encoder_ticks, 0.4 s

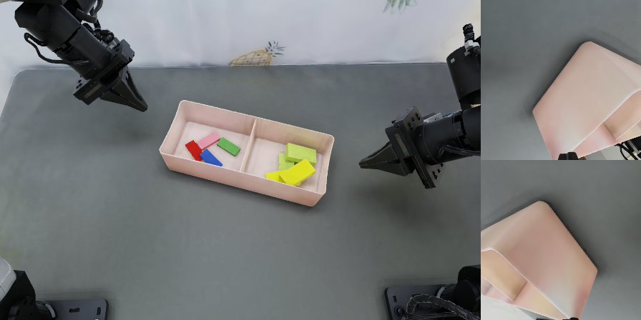R joints 5 71 41 -48 -35 61, 212 -193 96, 12 59 -80, -75 -47 -46, 0. L joints -7 118 92 -75 35 -19, 333 172 94, -24 -55 -80, 33 -82 46, 0. Camera -4 25 549, 44 -4 -89, -4 -100 2
2108,2858,2515,1507,1647,2741,0,1969,3395,3093,1190,2447,1834,0

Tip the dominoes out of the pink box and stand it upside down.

2108,2858,2515,1507,1644,2741,0,1968,3396,3093,1174,2446,1836,0
